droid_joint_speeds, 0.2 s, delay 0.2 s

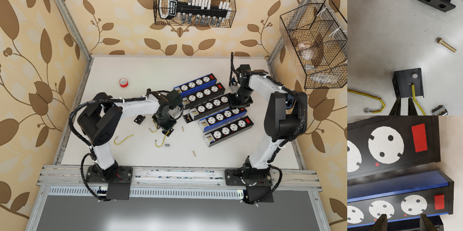R joints 5 102 72 -58 -1 -8, 328 -277 76, 4 2 -100, 23 -97 -1, 40. L joints -46 102 65 -45 1 -2, 232 62 44, 6 -10 -99, -70 -72 3, 10. Camera -184 17 884, 50 1 -87, 2 -100 0

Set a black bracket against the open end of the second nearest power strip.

[0.00, 0.00, -0.02, 0.03, 0.00, 0.00, 0.58, 0.00, -0.04, -0.06, 0.04, -0.02, -0.10, 0.90]
